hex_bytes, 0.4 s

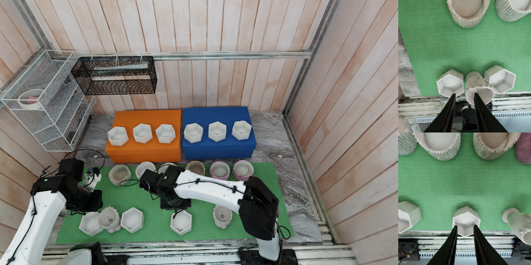R -88 773 299, 1 98 17, 100 -1 5, 30. L -390 759 289, 3 99 16, 100 -2 -2, 30. Camera 885, -1 77 64, 100 1 0

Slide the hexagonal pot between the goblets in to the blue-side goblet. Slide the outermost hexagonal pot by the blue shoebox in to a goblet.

82DA4E7AD8017FF7D2AAA87F9B28247F47E4821AA8
